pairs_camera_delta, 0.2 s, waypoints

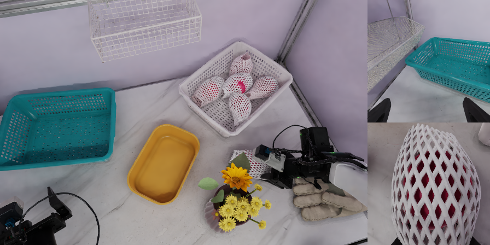R 252 151 752, -56 21 80, 35 -82 46, 53. L -370 194 567, -55 -62 56, 83 -44 33, 96. Camera 759, 0 -48 -88

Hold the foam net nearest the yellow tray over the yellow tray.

R: position x=+0 y=+3 z=-13 rotation rx=-2.0 ry=-0.1 rz=-0.2 grip=-11 | L: position x=+2 y=-1 z=+1 rotation rx=-0.3 ry=+0.4 rz=+0.8
